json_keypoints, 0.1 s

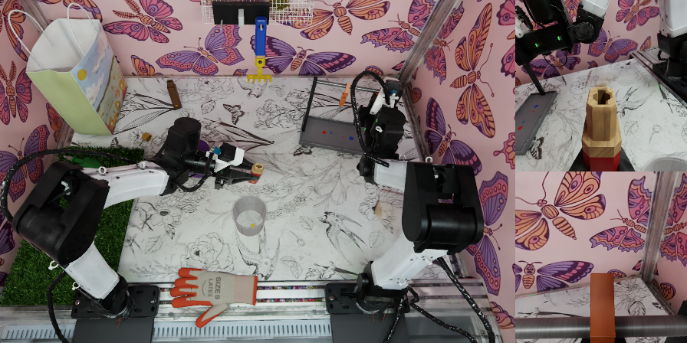R 486 -362 198, 97 -22 -8, -22 -98 -2, 10. L 265 -31 178, -14 -98 -16, -97 16 -18, 20. Camera -93 -21 849, 47 -2 -88, -2 -100 2
{"right": {"points": [369.3, -335.4, 207.7, 489.3, -347.0, 198.4, 482.8, -376.0, 197.9]}, "left": {"points": [281.5, 86.2, 197.8, 245.8, -27.8, 174.8, 284.6, -34.4, 181.9]}}

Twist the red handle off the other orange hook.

{"right": {"points": [364.3, -334.5, 195.2, 483.2, -349.8, 183.9, 479.0, -369.4, 183.6]}, "left": {"points": [281.5, 86.2, 197.8, 247.4, -28.1, 175.2, 283.0, -34.1, 181.7]}}
